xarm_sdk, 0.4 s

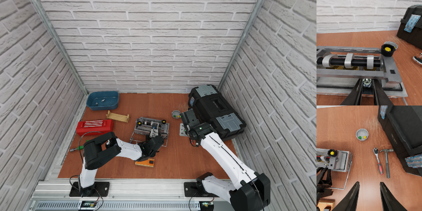R 278 -228 188, 57 -5 -82, -9 -100 0, 41. L 327 -50 78, 92 -16 -35, -17 -99 0, 16. Camera -123 -59 886, 64 0 -77, 0 -100 1
right.set_servo_cartesian([277.8, -228.3, 187.8, -179.9, -34.8, -5.5])
right.set_gripper_position(400)
left.set_servo_cartesian([326.6, -50.0, 77.6, -179.3, -69.4, -10.5])
left.set_gripper_position(151)

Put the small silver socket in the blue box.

right.set_servo_cartesian([278.0, -228.2, 187.8, -180.0, -34.7, -5.4])
right.set_gripper_position(402)
left.set_servo_cartesian([296.9, -45.0, 88.6, -177.1, -69.3, -13.8])
left.set_gripper_position(103)
